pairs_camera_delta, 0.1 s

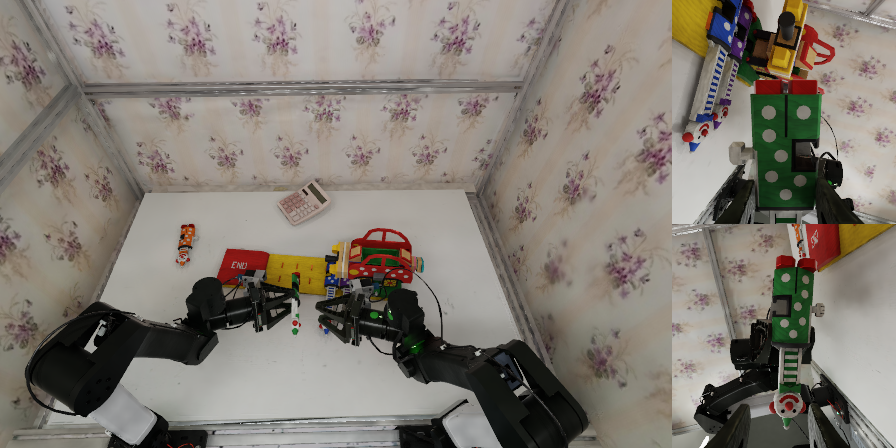R -29 194 781, -96 -13 26, 6 79 61, 42. L -105 176 828, 94 -16 31, 6 -81 -58, 42. Camera 878, 1 -65 -76

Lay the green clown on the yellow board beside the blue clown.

R: position x=-1 y=-3 z=-4 rotation rx=+0.6 ry=-0.8 rz=+0.2 grip=-1 | L: position x=+13 y=-11 z=-14 rotation rx=+4.0 ry=+3.6 rz=-2.7 grip=-42
